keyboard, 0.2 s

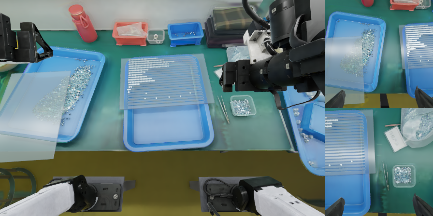R 199 348 230, -2 89 45, 100 0 4, 89. L -274 241 226, 0 87 49, 100 -1 1, 92. Camera 552, 0 91 40, 100 0 0

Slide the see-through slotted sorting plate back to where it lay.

-
